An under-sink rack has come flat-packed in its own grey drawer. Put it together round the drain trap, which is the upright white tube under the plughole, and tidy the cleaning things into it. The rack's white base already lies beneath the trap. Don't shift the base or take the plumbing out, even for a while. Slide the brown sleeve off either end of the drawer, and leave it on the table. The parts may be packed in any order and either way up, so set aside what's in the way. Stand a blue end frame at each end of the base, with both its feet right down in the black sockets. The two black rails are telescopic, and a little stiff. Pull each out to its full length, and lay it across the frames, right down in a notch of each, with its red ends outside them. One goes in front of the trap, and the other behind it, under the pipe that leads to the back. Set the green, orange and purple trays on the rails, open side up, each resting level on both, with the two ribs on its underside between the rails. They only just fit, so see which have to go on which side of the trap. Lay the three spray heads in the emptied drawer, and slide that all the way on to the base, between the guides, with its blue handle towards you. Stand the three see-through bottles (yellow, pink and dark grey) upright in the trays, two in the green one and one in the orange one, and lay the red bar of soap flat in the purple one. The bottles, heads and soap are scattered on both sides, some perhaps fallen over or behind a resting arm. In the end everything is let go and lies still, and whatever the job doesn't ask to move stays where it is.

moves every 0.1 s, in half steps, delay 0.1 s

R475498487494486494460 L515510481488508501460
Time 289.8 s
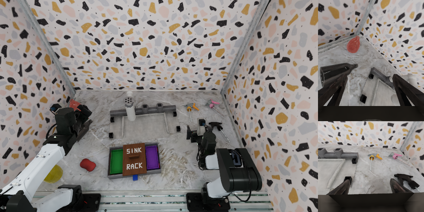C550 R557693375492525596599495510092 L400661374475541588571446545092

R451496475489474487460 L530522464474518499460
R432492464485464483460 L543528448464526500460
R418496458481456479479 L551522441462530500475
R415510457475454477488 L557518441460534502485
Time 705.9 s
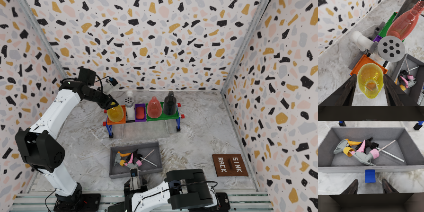C550 R476710307489560580599499515055 L445657389549577541565499424054

R497514518 L469456476
R503508512 L469450474
R507508510 L472434463
R509508510 L479434453
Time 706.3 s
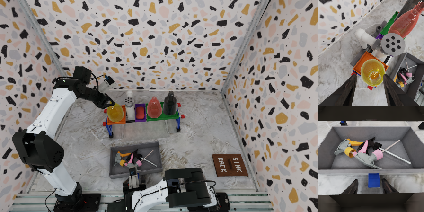C550 R474711308487560579599500516055 L440654387548578540567498425054

R511508509 L483432449504506498500
R509506510 L488444459504504498500
R506504506 L496456458504504498500
R502502504 L502466460
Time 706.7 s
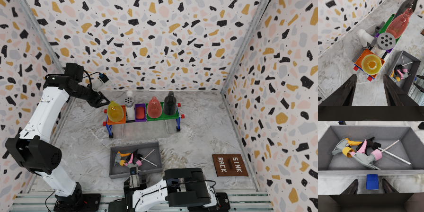C550 R475712309488560579599499516055 L437647383548578541567498425054

L504468460
L504468464504504498500
L504472468504504498500
L504476470
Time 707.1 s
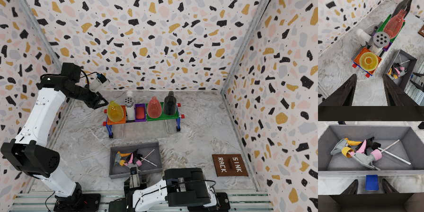C550 R475712309488560579599499516055 L437644379548578541567498425054

L504476472
L504476472
L505476474
R500498500500500500460 L505478478504504498500
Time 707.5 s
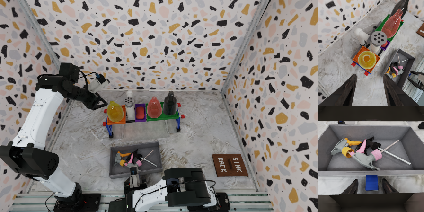C550 R475712309488560579599499516055 L436642376548578540567498425054

R500498500500500500460 L505482484504504498500
R500498500500500500463 L505482488504504498500
R500498500500500502477 L505482488506504498500
R500498500500500502477 L505482490506504498500
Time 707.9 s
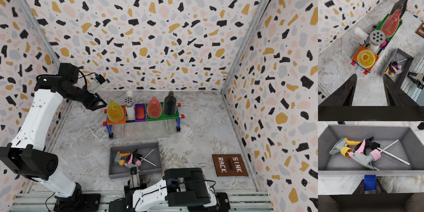C550 R475712310488559580599499516024 L436642375548578540566497425054

R500498500500500502477 L506482492506504498500
L504488494
L504496498
hold
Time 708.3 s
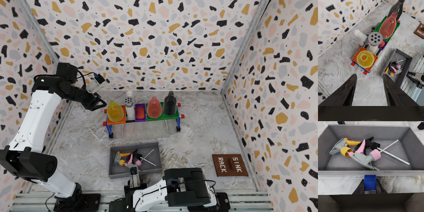C550 R475712310488559580599499516024 L437640374549577541565498424054

hold
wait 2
R517496515
R536494530500502502490
R552490543
